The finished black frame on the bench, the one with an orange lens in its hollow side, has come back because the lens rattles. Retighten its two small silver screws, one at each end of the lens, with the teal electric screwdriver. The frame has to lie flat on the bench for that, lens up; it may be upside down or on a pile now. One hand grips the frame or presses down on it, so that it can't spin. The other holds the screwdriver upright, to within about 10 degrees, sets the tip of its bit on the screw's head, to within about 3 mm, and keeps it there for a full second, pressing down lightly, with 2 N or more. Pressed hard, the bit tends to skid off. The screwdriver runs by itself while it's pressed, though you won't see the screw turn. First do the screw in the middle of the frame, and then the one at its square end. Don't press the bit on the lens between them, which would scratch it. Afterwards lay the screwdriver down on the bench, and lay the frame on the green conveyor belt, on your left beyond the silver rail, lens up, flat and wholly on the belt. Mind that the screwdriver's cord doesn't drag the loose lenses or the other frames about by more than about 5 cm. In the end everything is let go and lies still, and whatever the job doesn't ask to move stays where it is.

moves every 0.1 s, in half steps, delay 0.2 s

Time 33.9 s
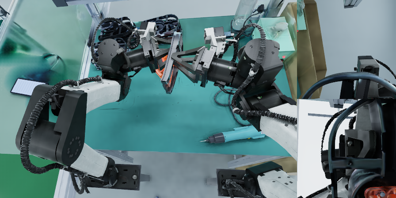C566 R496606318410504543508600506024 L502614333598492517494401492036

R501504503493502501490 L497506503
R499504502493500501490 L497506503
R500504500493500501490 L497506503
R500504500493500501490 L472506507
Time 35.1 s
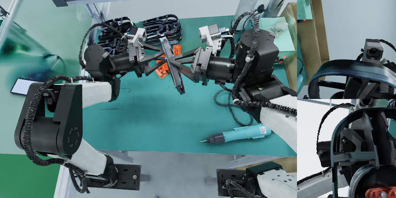C566 R495609318407514533520597515022 L490619330599495511496400493044

R514586474508460459490 L419496522538460518500
R511636461483462455490 L433476516553466520500
R512654455458472463490 L451460515553472518500
R514640449446482473490 L465458519547478513500
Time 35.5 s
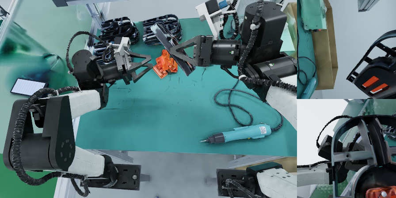C566 R496602321406519527531579553022 L480625330597501523503400492044

R518628447451482473490 L461464517546478515500
R519624449459478466490 L450466519553474520500
R518632451462474458490 L442466517556472526500
R522640446461472451490 L445466514559474529500
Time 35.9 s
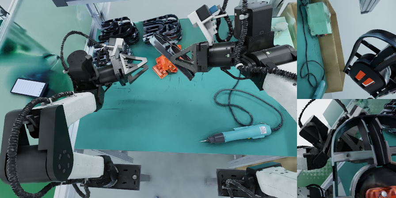C566 R496610320407531520536570561022 L476626329596504527508402484044

R523632440452480460490 L458464516553478524500
R523630431453480459490 L458468520552480526500
R522630424456478456490 L454470523555480529500
R521630426461474451490 L450468523559478534500
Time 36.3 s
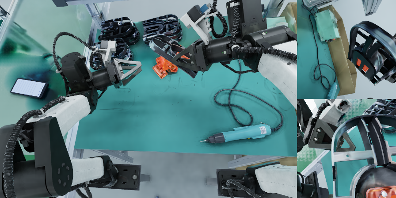C566 R497615323412544516541556572022 L471628328594508532517405474044

R525632426462474449490 L451462526562480537500
R530632421461474447490 L454460529563482540500
R530618419454482457490 L459456532557484535500
R531616418455482455490 L462462531556486537500
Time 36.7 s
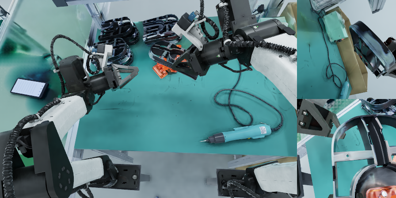C566 R497622322419558513542539582021 L468631327593512535525409466044

R534616417456480451490 L461464528555488538500
R534622417461476447490 L460466530558488542500
R535612415454484457490 L462462531554488536500
R540614413455484453490 L462468529553490538500
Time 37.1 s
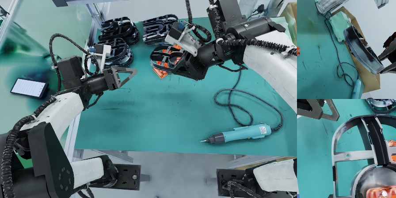C566 R497627322429569513539524589021 L466632327591517537533416457044

R543616412457482450490 L464468530554492540500
R539610410452486456490 L465464532550492536500
R542612409454486452490 L465468532550494536500
R548614410458484448490 L465474532551496539500
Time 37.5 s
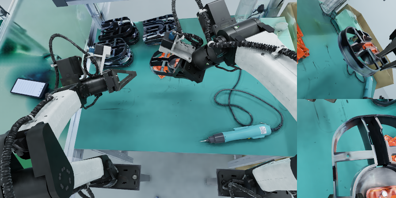C566 R497632322438578514533510594021 L465634327590522538540425448044

R546608409455488453490 L467472533546496534500
R549614408457486450490 L466476535545496536500
R552606410452494456490 L467476533539494531500
R551602409448498461490 L469472534537494526500
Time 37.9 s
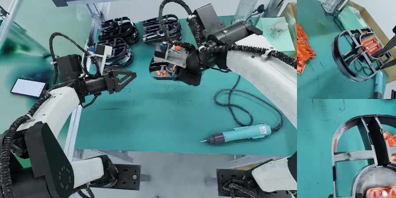C566 R497636322447584516526498596021 L464635327589526537545434440044

R554616406452494456490 L469476534539496529500
R554614406450496460490 L470474537537496526500
R552610405447498462490 L470470537535494525500
R553604408445502466490 L471466535532494521500
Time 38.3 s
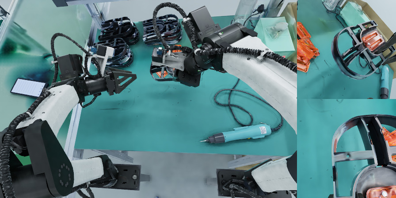C566 R497638322454587518522491597021 L464636326588529536546439436044

R552600410443504470490 L472464533531492519500
R552616405452496460490 L471470535537496526500
R552616405452496460490 L471472535535496525500
R549602408452496465490 L475474530530496520500
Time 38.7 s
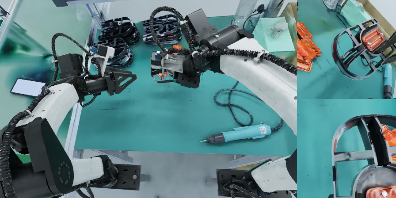C566 R498640321458589519520489597021 L464637327588531536548443433044

R547604421460496466490 L478486523528500521500
R548620423466496464490 L481494522530504527500
R547616421465496466490 L481492522529504524500
R548600423461498469490 L482488520526502521500
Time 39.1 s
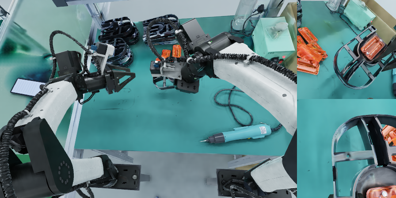C566 R498647319464592516516489598021 L463636328587533537550451428044

R548588429463502474490 L485492519527506523500
R548594429463502476490 L488496521530510527500
R548604423460504477490 L490500522532516530500
R550606420458504476490 L491504520534518531500
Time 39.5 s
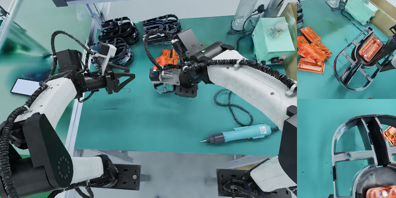C566 R498654319467593517513487598021 L462638329586537536550459423044

R549598421460504477490 L494504517536522532500
R548592423460504477490 L498504514535522529500
R549582421460504477490 L496500514530518525500
R550580420460504477490 L496500514529518522500
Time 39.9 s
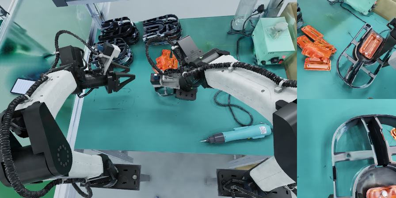C566 R498660319468593517513487598021 L462641331585542532546472416044

R552578416458504476490 L495500515529518522500
R552578416458504476490 L497498516528518521500
R553574414456504476490 L497498516528520521500
R553572412456504476490 L497500516528522520500
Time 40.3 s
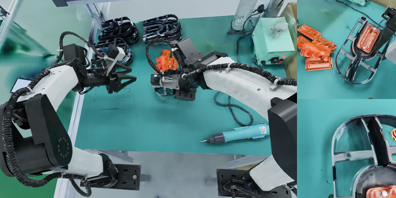C566 R498662320467593518513486598021 L462643331585546528539482410044

R553568412456504476490 L496500514527520519500
R553568412456504476490 L495496511522514514500
R554568410456504476490 L496490509518508513500
R549560417460504477490 L494486513516504509500
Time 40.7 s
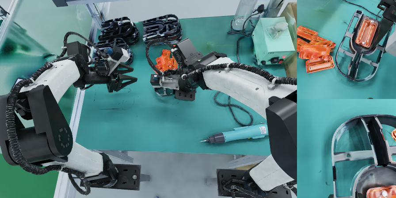C566 R498663320467593517513486598021 L463645331585548523531490405044

R542546423463502481490 L493486515514502508500
R539540425464502483490 L493484515512502508500
R535534428465500484490 L492484514512500508500
R529524432468498488490 L493486510510500507500
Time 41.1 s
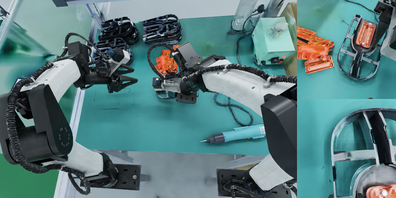C566 R500667319471594515514489598021 L463646331584549522529493405044

R525514437472498489490 L496492505506500505500
R521508444474498490490 L497492505505500503500
R517502453479496493490 L498490504
R513500466485498493490 L499490502
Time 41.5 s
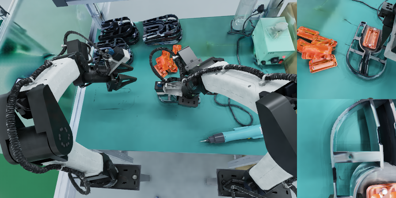C566 R502671315474596509515495599020 L463645332583551523529496404044

R508498477491498496490 L500492500
R507496485493498497490 L500492500
R506496492 L500494500
R503494497 L500496500
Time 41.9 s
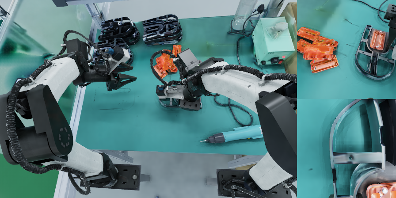C566 R504671311476597502514501599020 L462645333583551523529497404044

R501494503
R499494506
R498494508
R498494510
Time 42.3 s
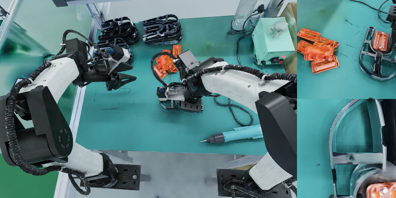C566 R504672309477597499514504599020 L462644333583551524529498404044

R497494512
R497494512506502501490
R494496513506502501490
R494496513505502503490
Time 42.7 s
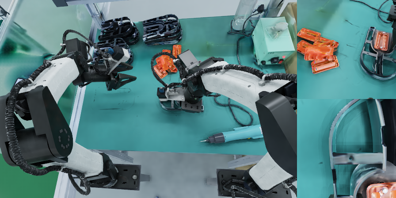C566 R505671308478597498513505599020 L462644333583551524529498404044

R496496509505502503515
R496496505506502501515
R496476505506502501513
R497456505505502503500
R500426509507506503500
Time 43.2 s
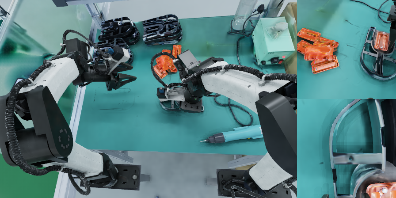C566 R504671308478597498513505599033 L462644333583551524529498404044

R500400513509510504500
R501406512509512504500
R513424501502528501529
R523446488495542497529
